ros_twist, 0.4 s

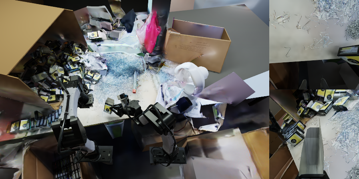R 287 141 92, 26 95 -18, 71 -32 -63, 22. L 271 273 147, 3 -15 -99, 23 -96 15, 16. Camera -92 -6 978, 51 0 -86, 2 -100 1

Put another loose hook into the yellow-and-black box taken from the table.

right_twist: {linear: {x: 0.000, y: 0.000, z: 0.000}, angular: {x: 0.00, y: 0.00, z: 0.00}}
right_gripper: {position: 0.019}
left_twist: {linear: {x: -0.050, y: 0.050, z: -0.086}, angular: {x: 0.10, y: 0.02, z: -0.56}}
left_gripper: {position: 0.016}
